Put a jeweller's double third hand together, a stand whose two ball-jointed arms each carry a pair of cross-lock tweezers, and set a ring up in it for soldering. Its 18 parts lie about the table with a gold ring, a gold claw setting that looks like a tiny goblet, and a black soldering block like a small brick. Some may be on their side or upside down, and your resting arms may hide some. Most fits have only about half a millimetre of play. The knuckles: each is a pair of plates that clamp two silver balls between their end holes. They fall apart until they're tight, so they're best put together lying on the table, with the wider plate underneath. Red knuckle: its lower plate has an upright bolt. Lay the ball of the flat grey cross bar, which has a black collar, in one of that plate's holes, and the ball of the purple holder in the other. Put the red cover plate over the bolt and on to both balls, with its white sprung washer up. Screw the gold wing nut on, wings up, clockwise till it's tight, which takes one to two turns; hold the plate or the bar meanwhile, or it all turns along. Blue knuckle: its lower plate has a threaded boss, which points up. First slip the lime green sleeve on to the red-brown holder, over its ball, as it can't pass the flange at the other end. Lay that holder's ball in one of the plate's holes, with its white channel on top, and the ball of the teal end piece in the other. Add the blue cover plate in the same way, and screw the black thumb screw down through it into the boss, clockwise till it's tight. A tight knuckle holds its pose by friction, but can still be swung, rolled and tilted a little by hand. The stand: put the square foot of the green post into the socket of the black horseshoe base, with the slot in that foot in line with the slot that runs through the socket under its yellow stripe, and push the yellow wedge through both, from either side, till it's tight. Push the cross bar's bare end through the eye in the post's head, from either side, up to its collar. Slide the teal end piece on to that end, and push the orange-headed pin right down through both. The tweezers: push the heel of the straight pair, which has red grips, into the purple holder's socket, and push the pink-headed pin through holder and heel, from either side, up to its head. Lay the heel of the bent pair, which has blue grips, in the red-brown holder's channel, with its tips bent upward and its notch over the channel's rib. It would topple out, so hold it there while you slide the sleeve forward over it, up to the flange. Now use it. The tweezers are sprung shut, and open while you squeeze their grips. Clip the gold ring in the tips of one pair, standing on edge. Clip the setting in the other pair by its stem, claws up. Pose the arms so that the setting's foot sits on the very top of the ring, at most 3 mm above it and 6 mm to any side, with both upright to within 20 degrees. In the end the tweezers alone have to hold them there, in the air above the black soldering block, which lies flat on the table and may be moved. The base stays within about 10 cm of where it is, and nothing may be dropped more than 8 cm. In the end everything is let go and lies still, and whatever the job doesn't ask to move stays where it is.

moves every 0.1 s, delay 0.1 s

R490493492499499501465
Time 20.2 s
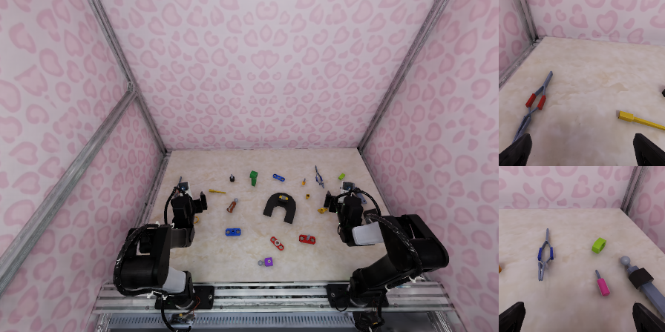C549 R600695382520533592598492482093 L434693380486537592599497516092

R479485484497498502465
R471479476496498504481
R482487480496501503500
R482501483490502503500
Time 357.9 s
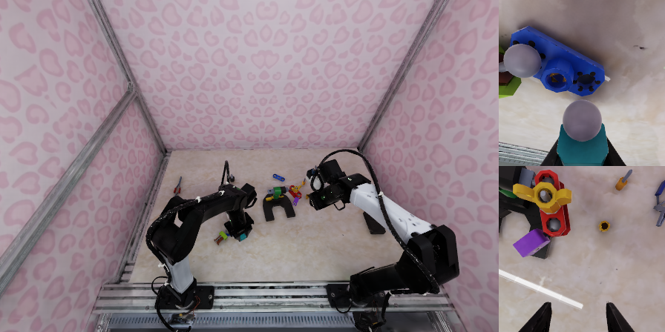C549 R567684364489593535591496541048 L491708336513597478585501553030

L505506501
L504508500
L504506499
L504503499
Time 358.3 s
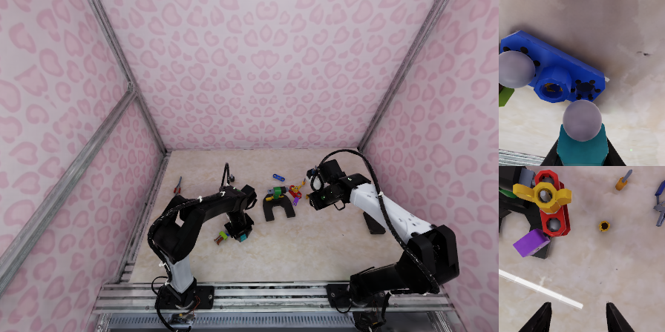C549 R567684364489593535591496541048 L492710336513597478584501554030

L504500499
L503499499
L503499498
L503499498
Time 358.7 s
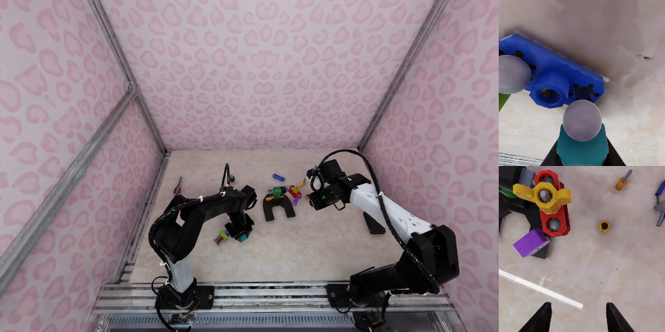C549 R567684364489593535591496541048 L492711336513597478584500554030

L503499498
L502499499
hold
hold
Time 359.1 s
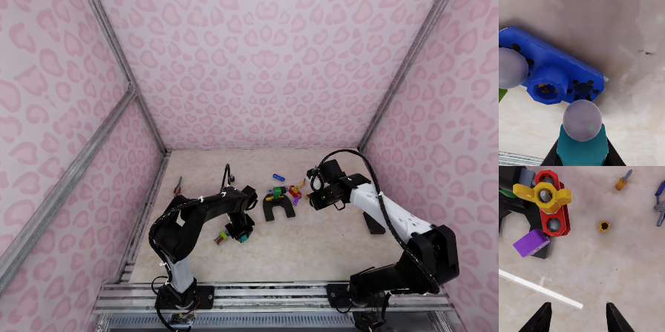C549 R567684364489593535591496541048 L493711336514597478584501555030

hold
L501503500
L501505499
L502508499500500499490
L501510499
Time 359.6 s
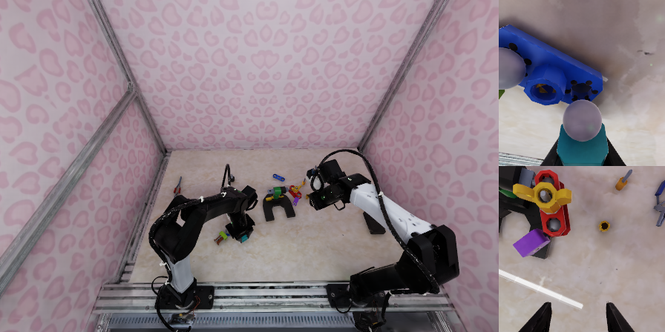C549 R567684364489593535591496541048 L493711336514597478584500555030

L501511500
L501510500
L500507500
L500504500
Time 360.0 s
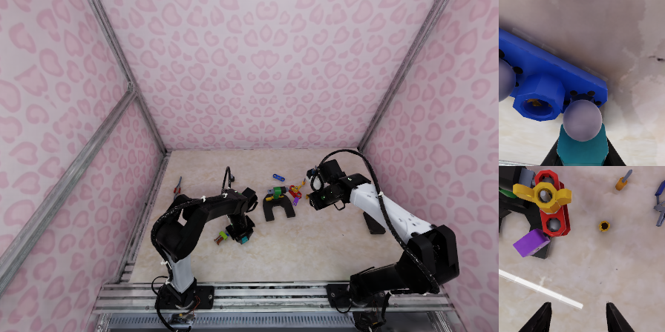C549 R567684364489593535591496541048 L493714335515596478583500555030

L500502501
hold
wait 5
L500501500499500500514
L499501500499500500512
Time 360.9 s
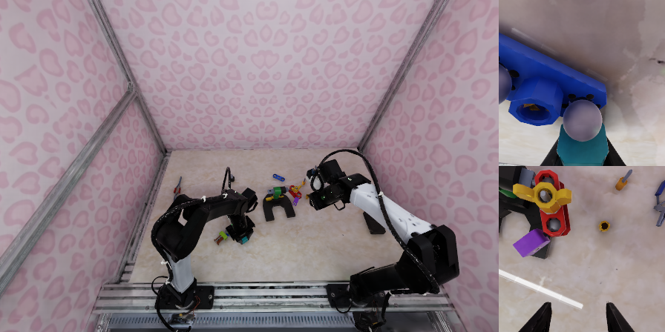C549 R567684364489593535591496541048 L493715336515596478583500555030

L497492502499500500511
L496480506
L495470507
L494463510
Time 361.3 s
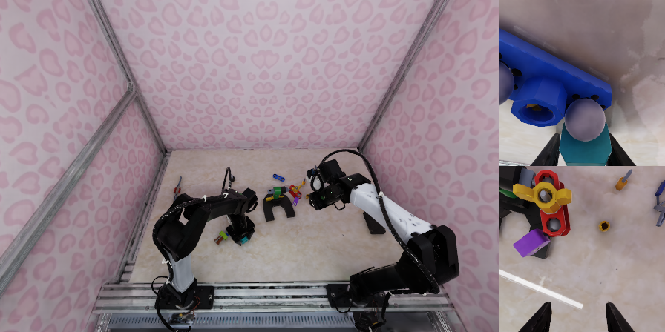C549 R567684364489593535591496541048 L493714335514596476583501555041

L494469506
L495477502
L496483500
L497486501
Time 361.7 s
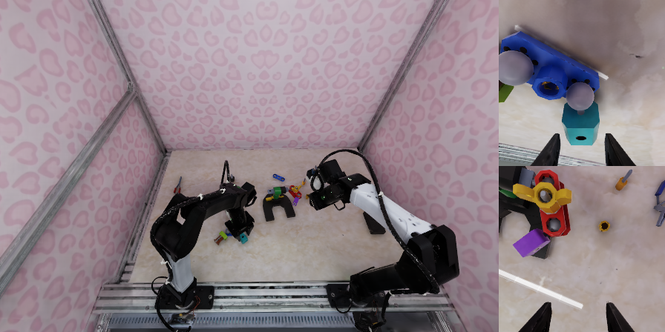C549 R567684364489593535591496541048 L492709337514596476583502556041

L498487503503500499500
L499487504503500499500
L500488504503500499500
L499492503
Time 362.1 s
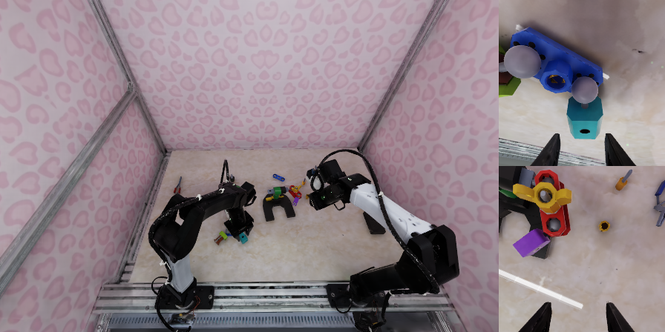C549 R567684364489593535591496541048 L492707337514596476583502555041

L499497501
hold
hold
hold
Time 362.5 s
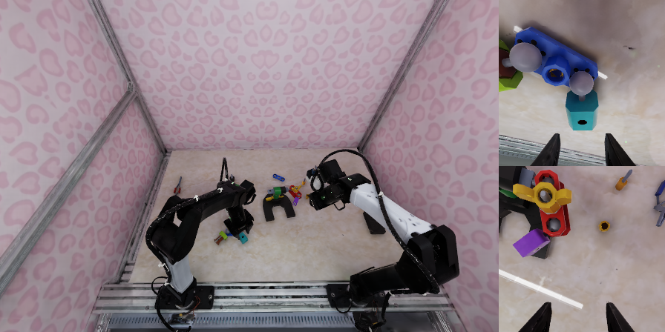C549 R567684364489593535591496541048 L492705338515596477583500555041

hold
R495489514499507500538
R490478528499515500538
R485475540499521500521
R486479541500525500500
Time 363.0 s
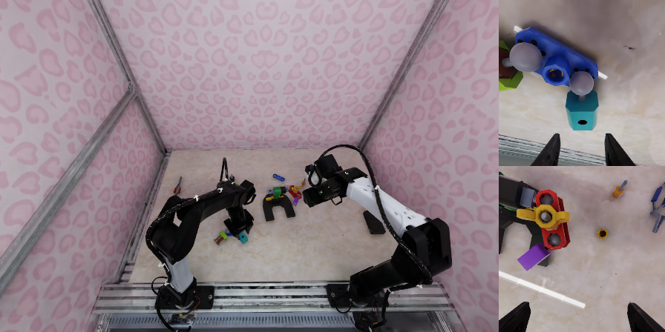C549 R564680370490593535593496536084 L492705338515596477583500555041

R494490526498522499500
R494496524498524498500
R492497527499525498500
R492497525500521498500
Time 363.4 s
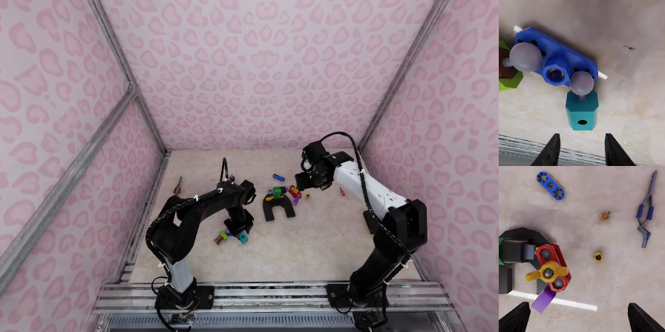C549 R559676381497593536598496517085 L492705338515596477583500555041

R491501527501523499500
R490503527501525498500
R491503525502521498500
R488508525503522498500
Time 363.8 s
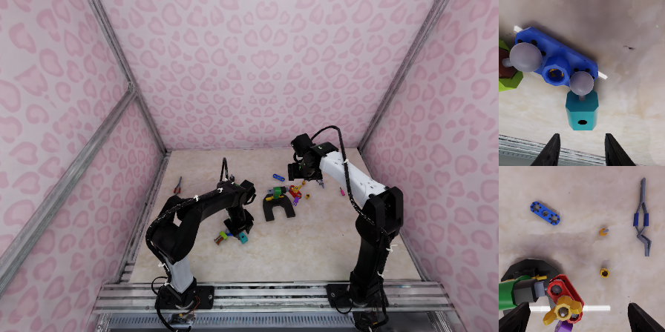C549 R554676391504593538600496498085 L492705338515596477583500555041

R489512524503523498500
R490510525504521498500
R488516524505521499500
R489520522505522498500
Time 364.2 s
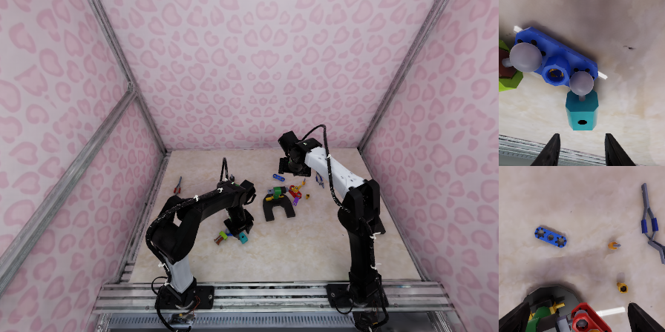C549 R548680400511591539598497481085 L492705338515596477583500555041

R488519523505521498500
R486525523506520498500
R487529520506520498500
R489530518506519498500
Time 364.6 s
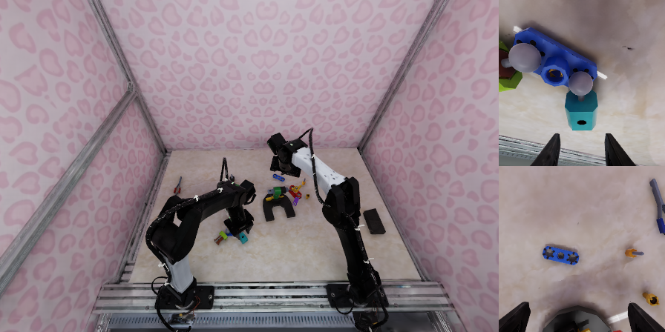C549 R541687407517590541594498465085 L492705338515596477583500555041

R494522514505515498500
R497520510504512498500
R500517507503509498500
R499516508503508498500
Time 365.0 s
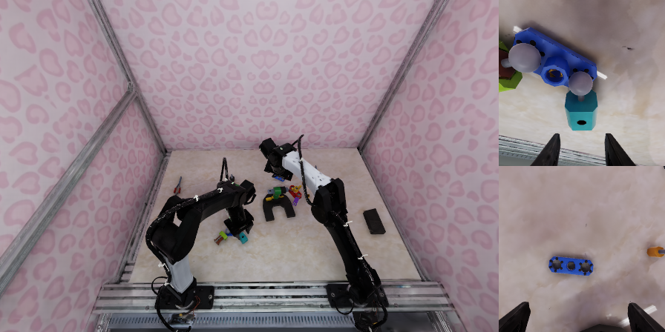C549 R537695411521589541589500454085 L492705338515596477583500555041

R498517507503506497500
R498515507503505497500
R500512505503505497500
R500509506503505498500
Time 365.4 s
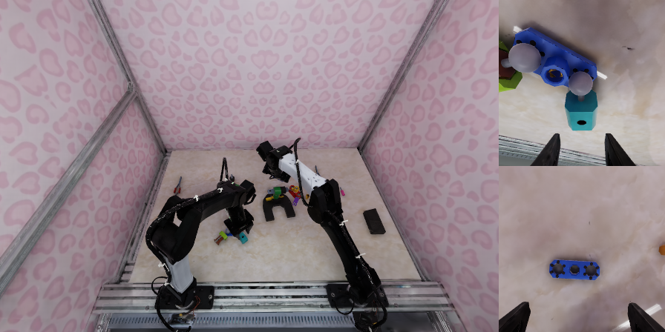C549 R536700412523588541587500451085 L492705338515596477583500555041

R500508507503504498500
R500509507503504498500
R500511505502504497500
R501509504502503497500
